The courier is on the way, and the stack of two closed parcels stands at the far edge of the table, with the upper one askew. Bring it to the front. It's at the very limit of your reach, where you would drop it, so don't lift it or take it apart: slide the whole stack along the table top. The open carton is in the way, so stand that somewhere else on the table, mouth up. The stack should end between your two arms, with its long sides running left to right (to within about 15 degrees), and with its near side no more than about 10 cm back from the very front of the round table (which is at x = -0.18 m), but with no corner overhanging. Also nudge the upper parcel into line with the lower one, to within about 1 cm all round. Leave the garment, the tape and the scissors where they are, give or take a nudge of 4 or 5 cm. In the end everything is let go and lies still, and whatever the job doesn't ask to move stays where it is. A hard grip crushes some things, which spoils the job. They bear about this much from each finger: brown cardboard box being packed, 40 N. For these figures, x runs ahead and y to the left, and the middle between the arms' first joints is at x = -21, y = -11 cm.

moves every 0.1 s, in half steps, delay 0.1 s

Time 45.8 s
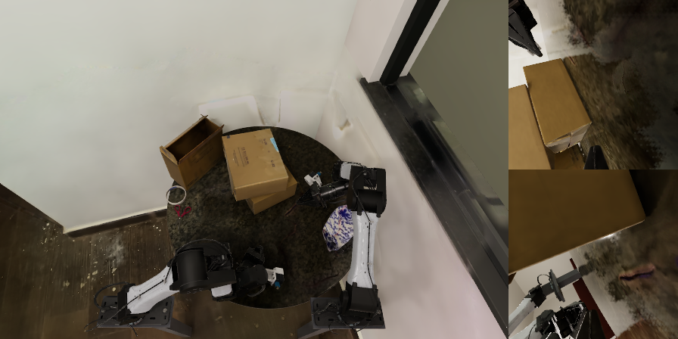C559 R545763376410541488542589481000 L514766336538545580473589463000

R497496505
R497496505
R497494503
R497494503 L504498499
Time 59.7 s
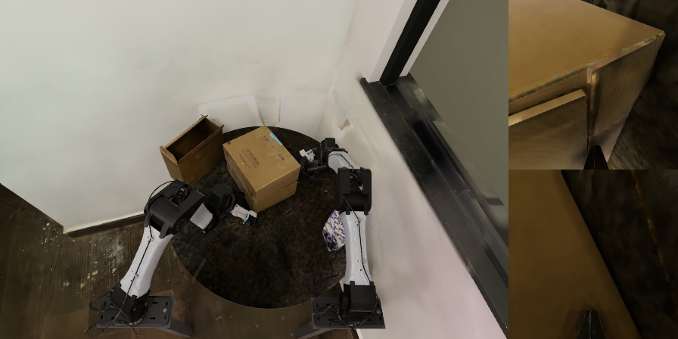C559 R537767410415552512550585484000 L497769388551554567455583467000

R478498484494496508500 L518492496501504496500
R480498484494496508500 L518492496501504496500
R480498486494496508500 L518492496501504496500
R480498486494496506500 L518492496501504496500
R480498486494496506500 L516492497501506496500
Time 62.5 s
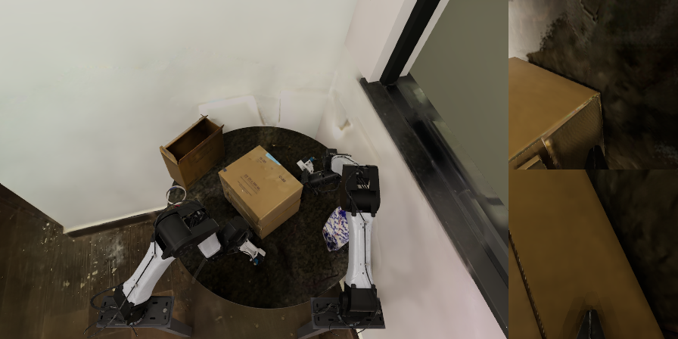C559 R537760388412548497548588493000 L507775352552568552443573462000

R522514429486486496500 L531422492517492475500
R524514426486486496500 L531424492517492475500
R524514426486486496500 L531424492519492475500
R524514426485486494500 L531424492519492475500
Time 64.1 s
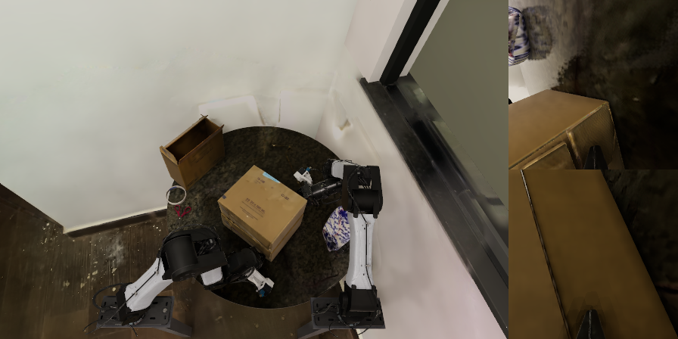C559 R536757373411542483542591501000 L517771328563562546447578468000

R549552488487496487500 L470472525510482492500
R552554491489496487500 L467476522511482494500
R553554495491498486500 L464482519508484497500
R553550495493498485500 L464488519506484500500
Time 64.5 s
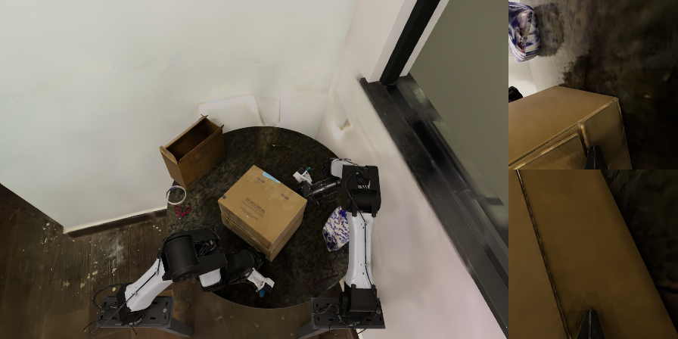C559 R536758373411541481542591499000 L517769328565558549451581470000

R552548493493498485500 L462492519505486503500
R552550493495498485500 L465494520503486503500
R552552491495500485500 L462496519503486503500
R552554491495500485500 L462498519504486505500
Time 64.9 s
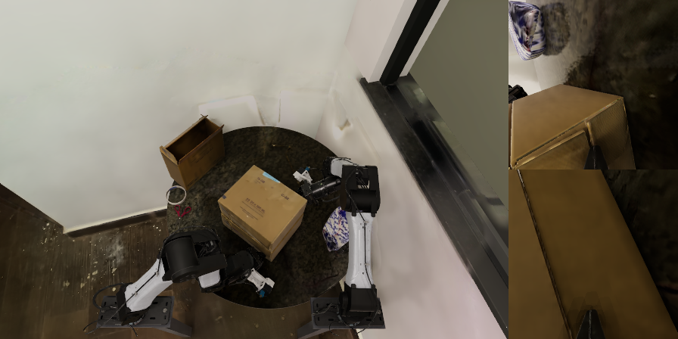C559 R536757373411540480541591499000 L518768328566556550452583470000

R552554491495500485500 L462498519502486506500
R547548490495498487500 L470496519501488504500
R536534494498496488500 L484492514503492501500
R520516495501496489500 L489496512
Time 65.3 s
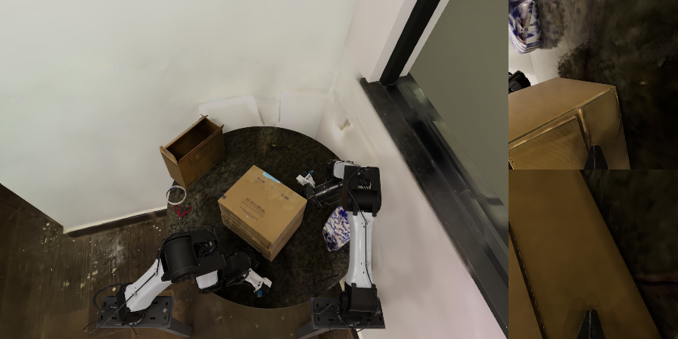C559 R541762373411542480544590495000 L514767329564556553452582470000

R505506496502494493500 L492502507
R501500496 L494504502
L497504499
R498496501
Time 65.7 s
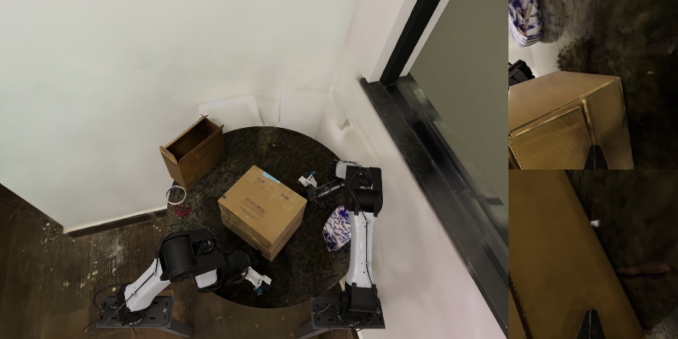C559 R543764372414546479547588497000 L513767330562556555453583469000

R498494501
R498494501
R498494501
R498494501
R498496501
R496496501
R498496501
R497496503 L490500497496496499500
R496496501 L482500496494492500500
R495496504 L459500493485480501500
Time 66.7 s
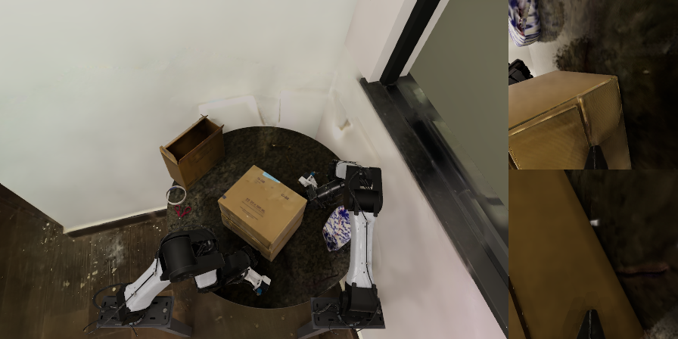C559 R543764372414546479547588497000 L512768330562557554452582468000

R493496504 L444494491481470500500
R492498507 L430490492477462500500
R492498509 L422492493472456499500
R493498511 L415496497470454500500
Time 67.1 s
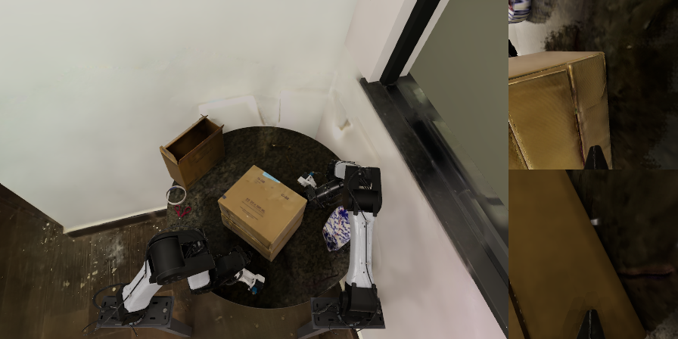C559 R542764372414546478548588497000 L504766329554562557458578454000

R492498513 L411498501470452500500
R492498515 L408498508470450498500
R492500515 L406498511470450498500
R492500515 L406496515469452496500
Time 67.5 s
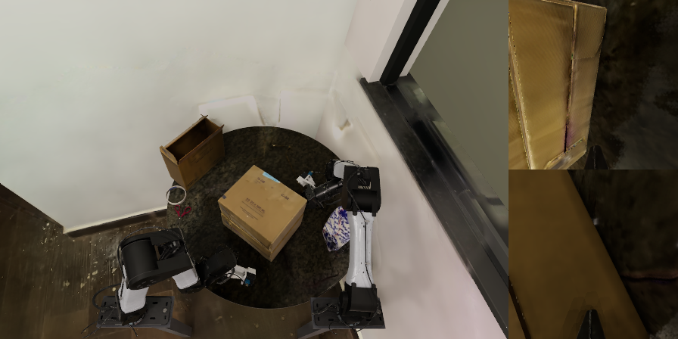C559 R541764372414546478548588498000 L491763330543569559473572436000

R492502513 L406494515469454496500
R492504513 L408494516468456492500
R492506513501502502500 L414496514469458489500
R492506513 L417496516470460487500
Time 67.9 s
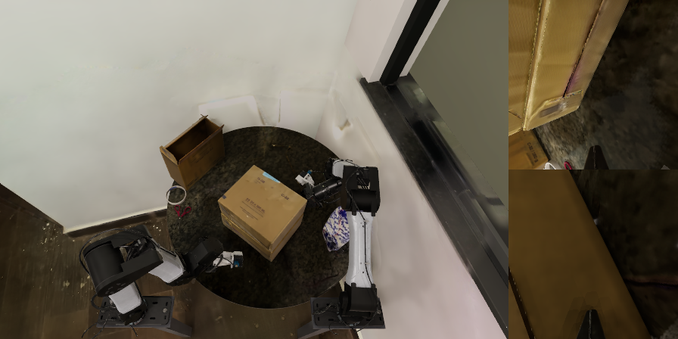C559 R540763373414546478548588498000 L476759336531573560496564424000

R491508511 L419496517470462485500
R492510507 L423494522472464480500
R492512509 L430492524473466477500
R492512509 L439494525476468472500
